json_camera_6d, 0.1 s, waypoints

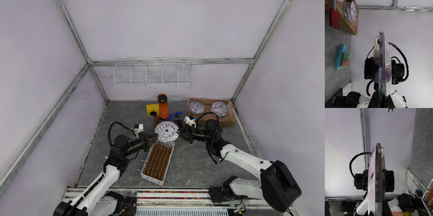R 77 130 708, -99 -10 12, 2 68 74, 6. L -29 147 693, 88 -35 31, -1 -68 -73, 6. Camera 882, -2 -66 -75
{"right": {"position": [0.077, 0.130, 0.708], "rotation": [0.156, -0.729, 0.667, 0.023, 0.678, 0.735], "gripper": 0.006}, "left": {"position": [-0.029, 0.147, 0.693], "rotation": [-0.467, -0.643, 0.607, -0.009, -0.683, -0.730], "gripper": 0.006}}

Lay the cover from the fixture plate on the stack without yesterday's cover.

{"right": {"position": [0.077, 0.125, 0.707], "rotation": [0.163, -0.739, 0.654, 0.017, 0.665, 0.747], "gripper": 0.000}, "left": {"position": [-0.029, 0.147, 0.692], "rotation": [-0.464, -0.645, 0.608, -0.013, -0.681, -0.732], "gripper": 0.000}}
